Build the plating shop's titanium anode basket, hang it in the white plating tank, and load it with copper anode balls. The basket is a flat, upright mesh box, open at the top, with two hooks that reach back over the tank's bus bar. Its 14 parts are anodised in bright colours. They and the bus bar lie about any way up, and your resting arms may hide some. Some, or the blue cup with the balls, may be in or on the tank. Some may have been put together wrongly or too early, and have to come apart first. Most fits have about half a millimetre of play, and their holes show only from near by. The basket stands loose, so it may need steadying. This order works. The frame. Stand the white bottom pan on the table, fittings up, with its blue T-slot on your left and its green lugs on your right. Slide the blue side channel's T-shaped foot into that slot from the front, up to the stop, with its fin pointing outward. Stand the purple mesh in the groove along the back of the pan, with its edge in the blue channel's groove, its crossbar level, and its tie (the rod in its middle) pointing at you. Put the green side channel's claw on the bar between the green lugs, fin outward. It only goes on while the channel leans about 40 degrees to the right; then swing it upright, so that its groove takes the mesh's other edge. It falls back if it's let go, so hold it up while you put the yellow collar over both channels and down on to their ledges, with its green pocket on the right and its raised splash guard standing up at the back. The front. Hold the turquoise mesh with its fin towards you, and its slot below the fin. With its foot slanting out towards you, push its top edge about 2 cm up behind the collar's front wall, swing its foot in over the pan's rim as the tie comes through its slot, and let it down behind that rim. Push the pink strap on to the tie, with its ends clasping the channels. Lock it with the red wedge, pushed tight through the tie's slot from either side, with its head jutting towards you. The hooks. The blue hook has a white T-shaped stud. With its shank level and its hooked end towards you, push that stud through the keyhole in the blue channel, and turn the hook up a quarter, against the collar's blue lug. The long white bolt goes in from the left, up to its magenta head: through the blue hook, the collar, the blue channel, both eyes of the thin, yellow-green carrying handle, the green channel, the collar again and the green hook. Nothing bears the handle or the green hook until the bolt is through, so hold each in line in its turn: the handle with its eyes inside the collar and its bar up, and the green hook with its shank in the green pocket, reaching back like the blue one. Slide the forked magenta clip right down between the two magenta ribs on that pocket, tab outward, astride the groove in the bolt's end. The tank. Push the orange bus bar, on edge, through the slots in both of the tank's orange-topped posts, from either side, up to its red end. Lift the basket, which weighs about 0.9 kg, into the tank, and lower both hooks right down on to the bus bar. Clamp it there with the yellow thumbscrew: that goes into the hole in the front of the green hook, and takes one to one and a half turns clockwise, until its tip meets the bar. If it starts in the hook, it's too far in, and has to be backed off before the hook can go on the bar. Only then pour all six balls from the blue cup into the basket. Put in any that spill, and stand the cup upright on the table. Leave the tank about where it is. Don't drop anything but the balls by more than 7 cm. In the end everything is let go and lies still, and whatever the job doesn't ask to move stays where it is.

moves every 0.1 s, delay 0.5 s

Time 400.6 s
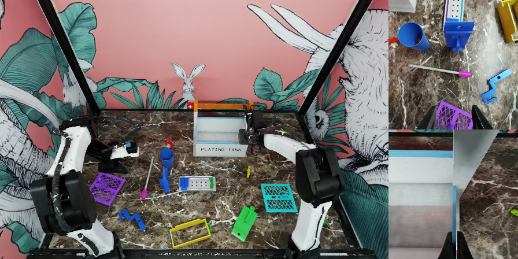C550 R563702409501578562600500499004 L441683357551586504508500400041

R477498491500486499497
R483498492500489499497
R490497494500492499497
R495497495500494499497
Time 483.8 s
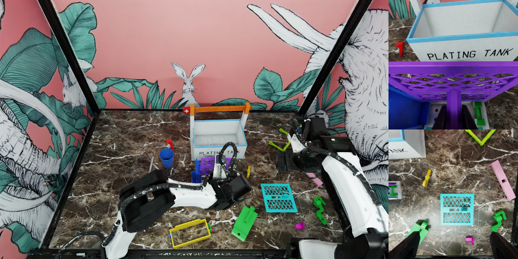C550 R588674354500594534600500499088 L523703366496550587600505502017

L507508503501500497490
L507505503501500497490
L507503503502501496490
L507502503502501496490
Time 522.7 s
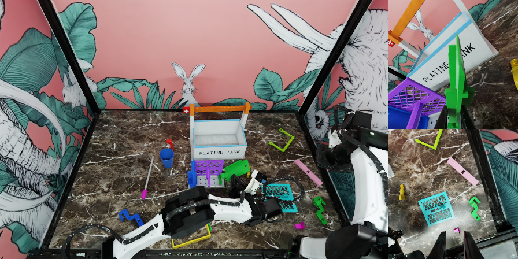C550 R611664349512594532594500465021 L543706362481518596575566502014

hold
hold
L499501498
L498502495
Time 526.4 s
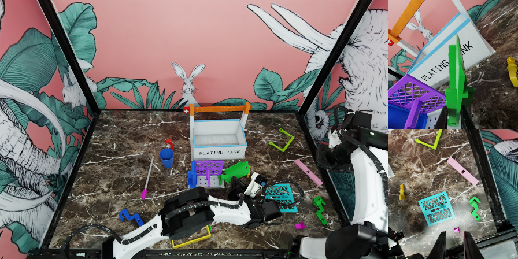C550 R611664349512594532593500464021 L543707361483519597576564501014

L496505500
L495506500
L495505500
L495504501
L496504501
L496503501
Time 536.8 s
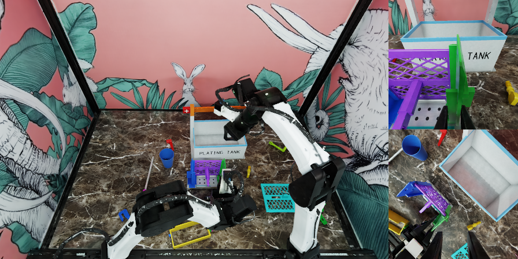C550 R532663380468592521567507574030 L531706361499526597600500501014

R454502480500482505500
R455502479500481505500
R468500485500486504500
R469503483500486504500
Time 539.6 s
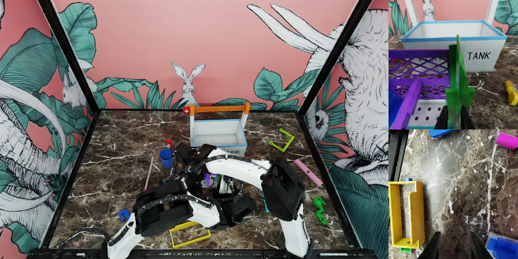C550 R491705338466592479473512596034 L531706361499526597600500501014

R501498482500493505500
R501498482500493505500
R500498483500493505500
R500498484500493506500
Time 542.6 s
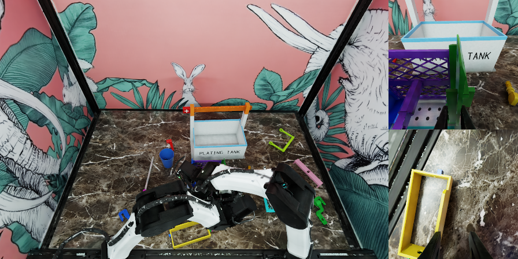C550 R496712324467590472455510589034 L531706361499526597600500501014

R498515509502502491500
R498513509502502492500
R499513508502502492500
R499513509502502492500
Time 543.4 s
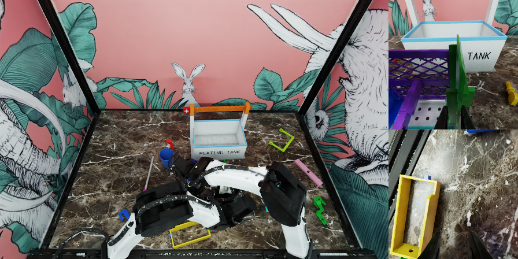C550 R491711329469592476456509589034 L531706361499526597600500501014

R498512512503500489500
R502513510502500490500
R505514508500501492500
R511516503498502495500
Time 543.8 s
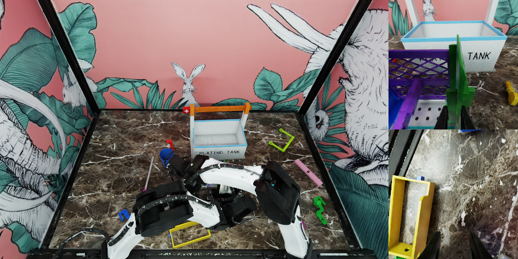C550 R489710331473593477456509589034 L531706361499526597600500501014

R512517500497503498500
R513518497496504501500
R512513497496505504500
R507504501498506508500
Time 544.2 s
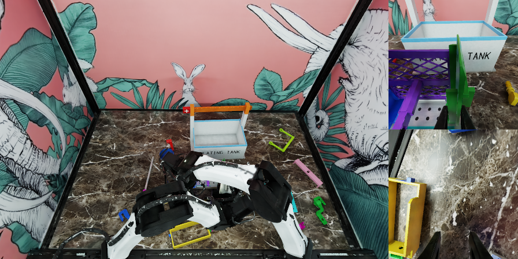C550 R487710333477595479456509589034 L531706361499526597600500501014

R503498503499506510500
R501498503500505509500
R502501502500505507500
R503503502501505505500
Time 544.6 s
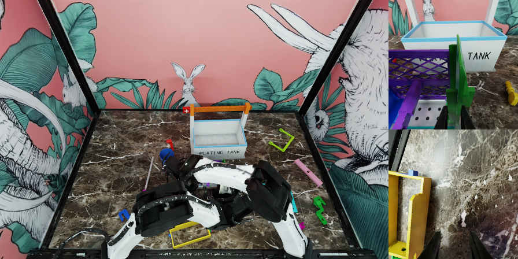C550 R491715331480595475457514589034 L531706361499526597600500501014

R504503502501505504500
R504501504502505504500
R503500504502504504500
R504500503502504504500
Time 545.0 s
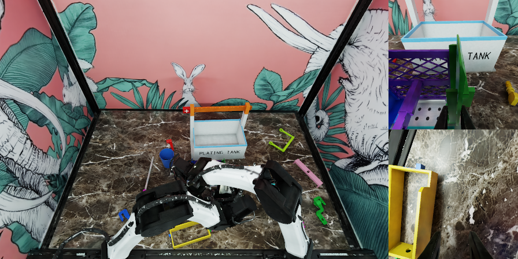C550 R494715329473593474459513590034 L531706361499526597600500501014

R504500503502504503500
R505499502502505503500
R502499503502504503500
R500500504501504502500
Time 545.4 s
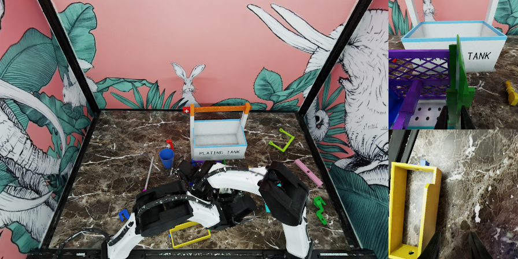C550 R496716328470592475460512591034 L531706361499526597600500501014

R498501506501503502500
R499503506501503501500
R499503505501503501500
R500503505500503501500
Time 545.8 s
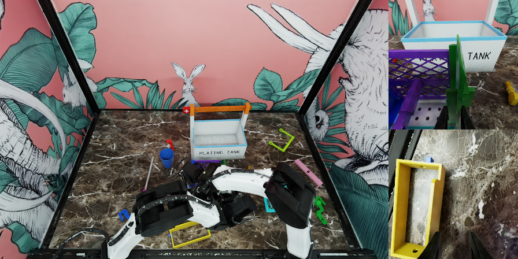C550 R498715327468592477461510592034 L531706361499526597600500501014

R500502504
R500501504
hold
hold
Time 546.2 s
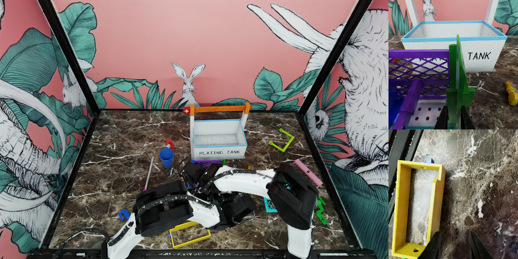C550 R498715327467592478462508592034 L531706361499526597600500501014

hold
hold
R498501500500499499500
R496502501500498498500
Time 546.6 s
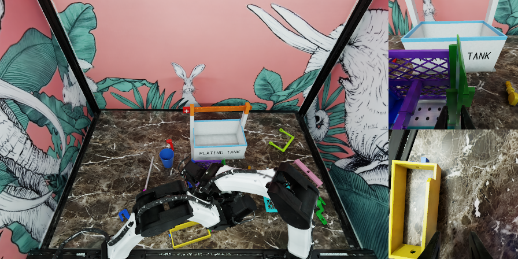C550 R498715328465591479464508593034 L531706361499526597600500501014

R494502502499498497500
R492502503499497497500
R492505502499497496500
R494507500498497495500
R495507500498496494500
R494506500499496495500
R493505499499495495500
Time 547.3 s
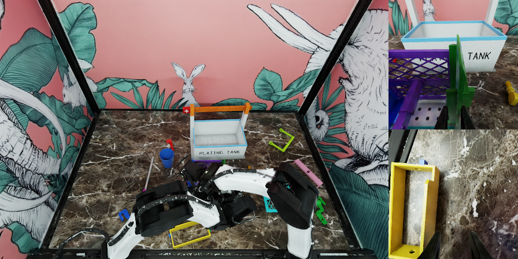C550 R497714329465591479464507593034 L531706361499526597600500501014

R494505498499495494500
R491505498499494494500
R491505498499494493500
R491504499499494492500
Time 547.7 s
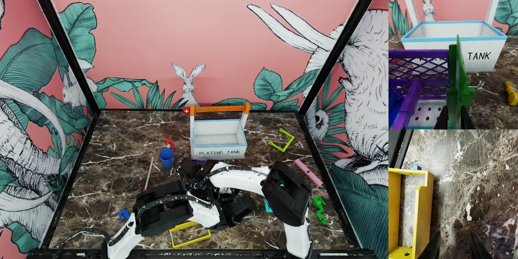C550 R494714330466592478464509593034 L531706361499526597600500501014

R491504500498495491500
R499506499498497493500
R508509497498499495500
R516511494498500497500
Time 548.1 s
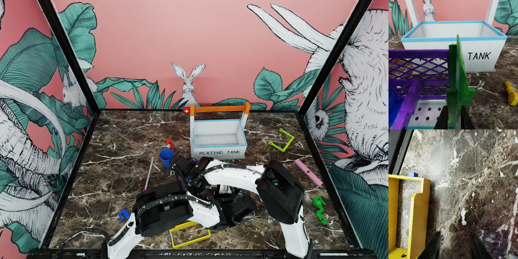C550 R491714332468592477462510592034 L531706361499526597600500501014

R518511494498501499500
R514504496501501502500
R508496499503501506500
R504493500504501507500
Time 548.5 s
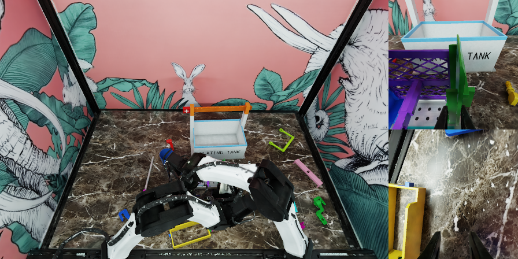C550 R487712333471592475460512591034 L531706361499526597600500501014

R503494500504501506500
R503496500503501504500
R503497500503501503500
R503497499503501503500
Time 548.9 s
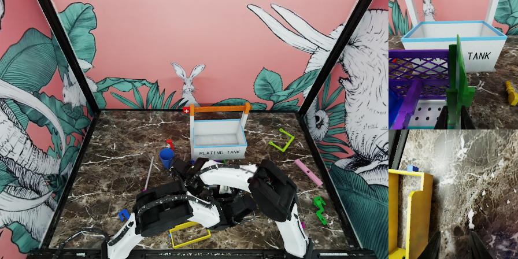C550 R494718330474593473462516591034 L531706361499526597600500501014

R504496499503501503500
R505495498503502503500
R502495500502501502500
R500495501
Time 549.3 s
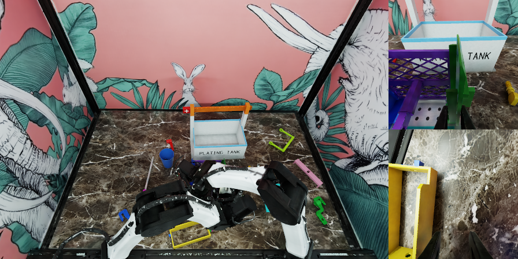C550 R496717329470592476462512592034 L531706361499526597600500501014

R498497503
R498497502
R498497502
R498497502
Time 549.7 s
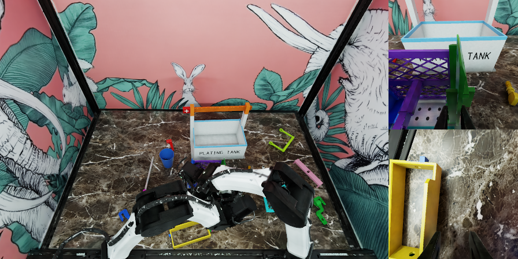C550 R498717327467592477463510592034 L531706361499526597600500501014

R499497502
R499497502
R499498502
R499498502
R499498502
R499498502
R499498502
R499499502
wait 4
R498501500
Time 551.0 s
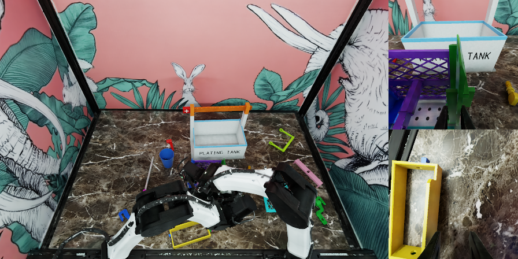C550 R498716328466592478463509593034 L531706361499526597600500501014

R496501501500499499500
R494502502500498498500
R494504501499498497500
R497510499498497495500
R500516497496497493500
R500518496496496491500
R499517496497496492500
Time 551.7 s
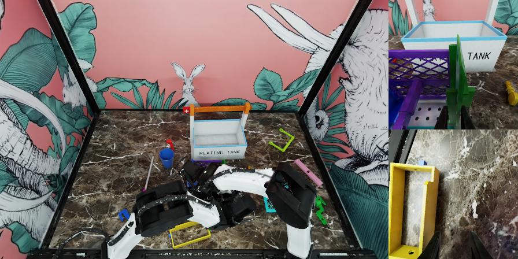C550 R496714329465591480463507593034 L531706361499526597600500501014

R497515496498496492500
R497514495499495492500
R495513495499495491500
R495513496499494490500
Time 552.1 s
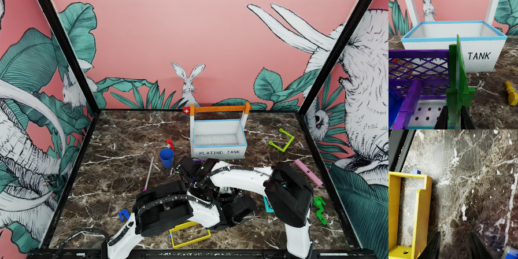C550 R493712331465592480463506593034 L531706361499526597600500501014

R497512497498495489500
R500511497497495489500
R509514492495497492500
R516518488493500496500
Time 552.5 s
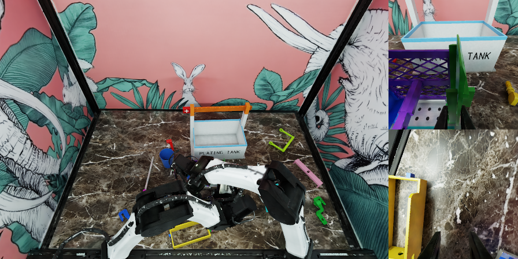C550 R490712333468593481461506592034 L531706361499526597600500501014

R521521486493501498500
R519517485493502501500
R511506490496503505500
R506500493497503507500
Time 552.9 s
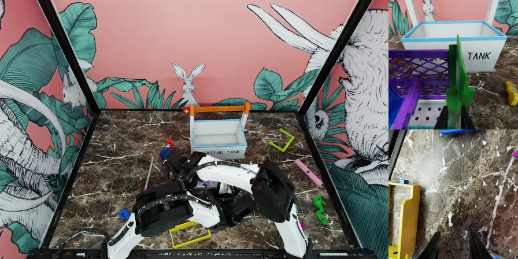C550 R486710335471594482459505591034 L531706361499526597600500501014

R505501492498503507500
R506504492498502505500
R507506491498502503500
R506505492498502503500
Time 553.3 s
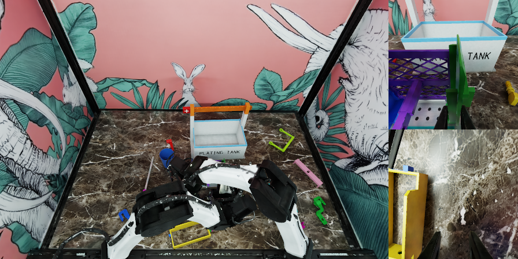C550 R492716332475594477460511591034 L531706361499526597600500501014

R506503491498502503500
R507502491498502503500
R507501490498502503500
R505503491498501502500
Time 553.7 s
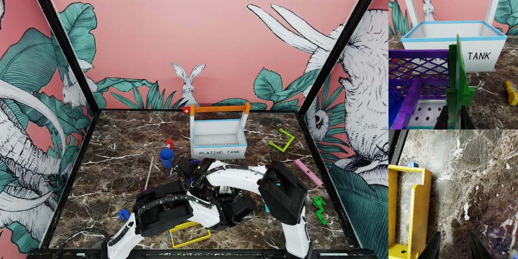C550 R495715331470593479462508592034 L531706361499526597600500501014

R503504493
R501505494
R502506493497500500500
R502506493497500500500
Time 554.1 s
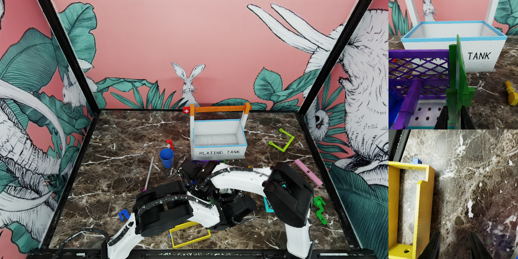C550 R497715330467593481463506593034 L531706361499526597600500501014

R503506493497500500500
R502505494497500500500
R501502496
R499500498
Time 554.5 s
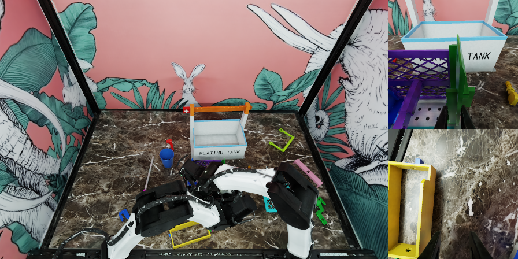C550 R497714330466592482463505593034 L531706361499526597600500501014

hold
hold
hold
hold
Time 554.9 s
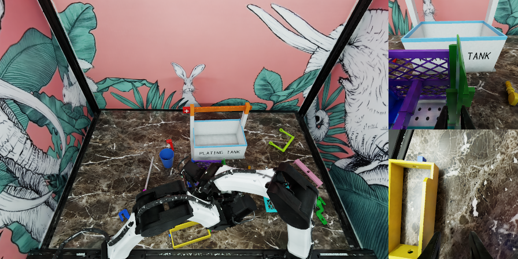C550 R498715328466592480464506593034 L531706361499526597600500501014

R500501500499500499500
R499501501499501498500
R498501502498501497500
R497502503498501496500
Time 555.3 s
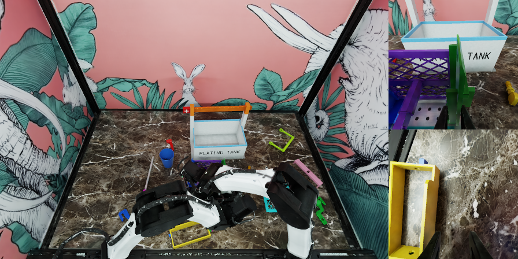C550 R497715328465591479464507593034 L531706361499526597600500501014

R496502504498500496500
R497506504497500495500
R499508502497500494500
R499508502497501493500
R498507503497501493500
R497507504497501493500
R495508504498502493500
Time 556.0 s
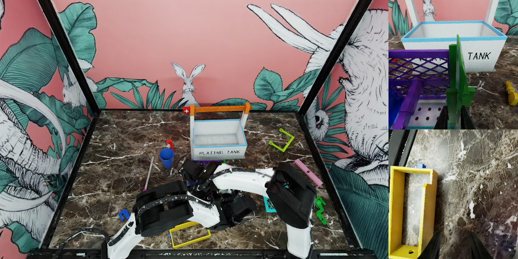C550 R496714329465591479464508593034 L531706361499526597600500501014

R493509504498502491500
R487507505501503490500
R482506505503503488500
R488504502503500490500
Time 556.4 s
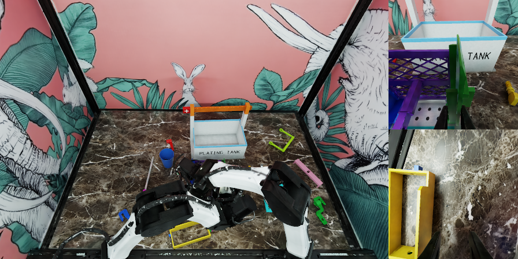C550 R495714330468592478465511593034 L531706361499526597600500501014

R497502502502497491500
R511506500500497495500
R516509499498496498500
R519512497498496501500
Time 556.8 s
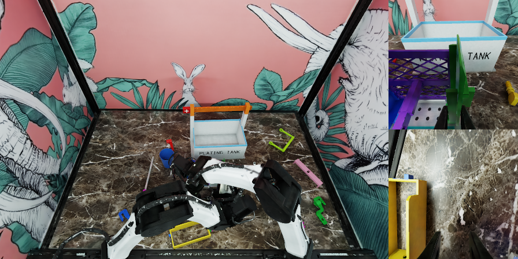C550 R490714332471593478468513594034 L531706361499526597600500501014

R517506497499496505500
R510497499501497508500
R504492500503497509500
R502493501503497508500
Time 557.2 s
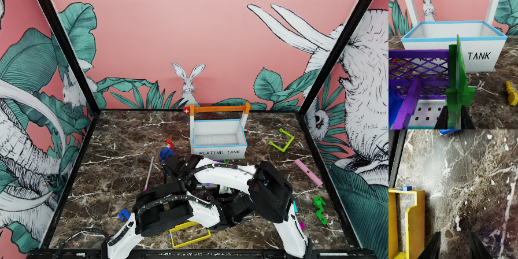C550 R487713332474594478467513594034 L531706361499526597600500501014

R504497500503498507500
R505498500503499505500
R504497500503499504500
R502495500503499504500
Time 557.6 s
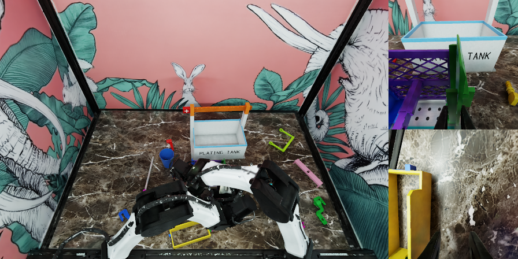C550 R494717330474593475466516593034 L531706361499526597600500501014

R503495500503499504500
R505495498503500504500
R503495499503500503500
R500496501502500503500
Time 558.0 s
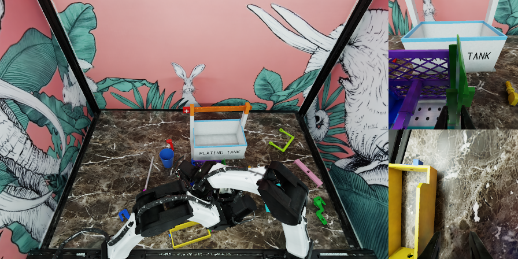C550 R497717328470592476465513593034 L531706361499526597600500501014

R497497503
R498498502
R500499502
R500499502
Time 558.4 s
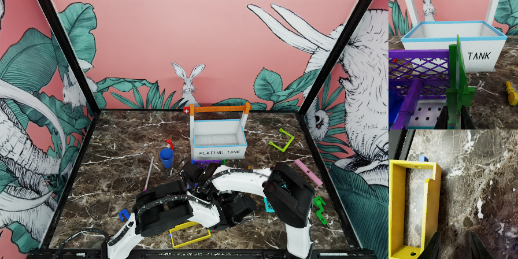C550 R498717327468592477465510593034 L531706361499526597600500501014

hold
hold
hold
hold
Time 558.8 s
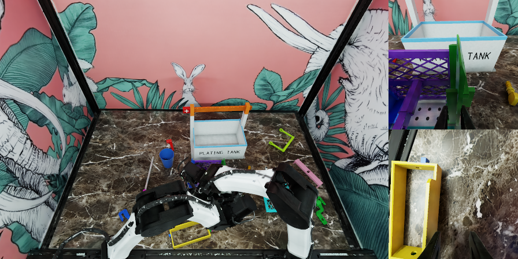C550 R498716328466592479465509593034 L531706361499526597600500501014

hold
R499499501500500499500
R498499502
R497500502499500497500
R496500503498500497500
R495501504498500496500
R497506503497500494500
R500511501496500493500
R501512500496500492500
R500511501496501492500
R498510502497501492500
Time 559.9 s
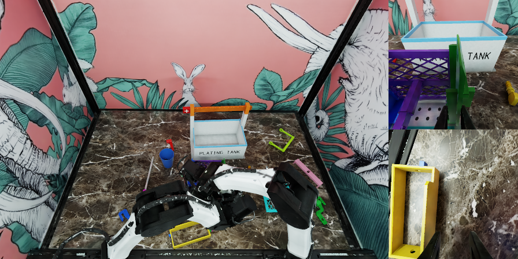C550 R497714329465591479465508593034 L531706361499526597600500501014

R495511502497502492500
R494512502497502491500
R488512503500503489500
R484511503502504487500
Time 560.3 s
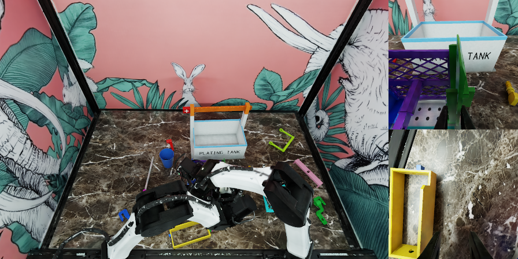C550 R495713330467592478465510593034 L531706361499526597600500501014

R487507501502501488500
R495505501502498490500
R509508499499497494500
R516512497498497497500
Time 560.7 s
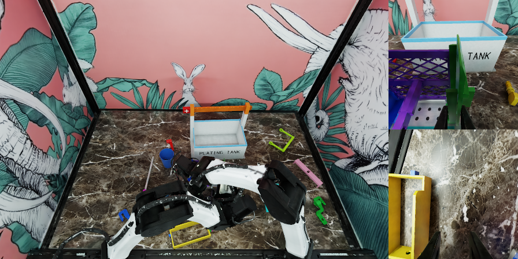C550 R492713332469592477466512593034 L531706361499526597600500501014

R518514494497497500500
R517510494498498503500
R509500497500498507500
R504496499502498508500
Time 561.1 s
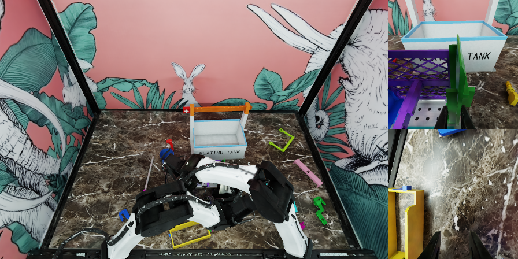C550 R486711333472594479466511594034 L531706361499526597600500501014

R502497499502498507500
R504500498502499505500
R505501497502499504500
R505501497502500503500
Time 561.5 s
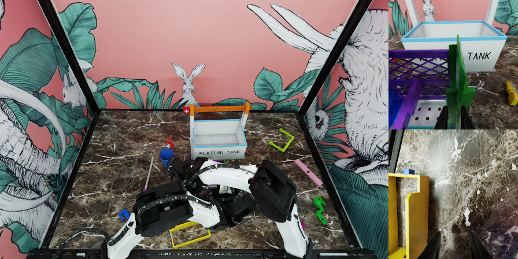C550 R493717331475594475465515592034 L531706361499526597600500501014

R504499498502500503500
R504498498502500503500
R505498497502501503500
R505498496502501503500
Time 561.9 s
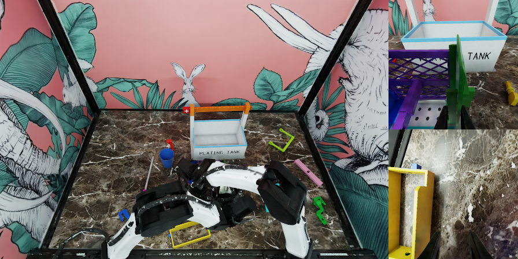C550 R495716330470592476464512592034 L531706361499526597600500501014

R503498497
hold
R498500500
R499502500
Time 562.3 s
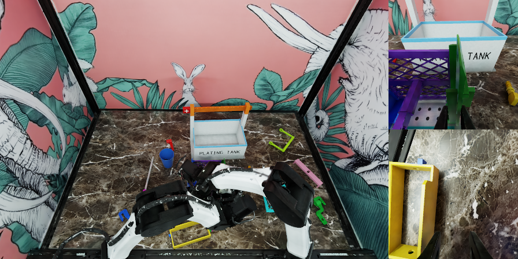C550 R497715328467592478463509593034 L531706361499526597600500501014

R499502499
R500502499
R500502499
R501502500
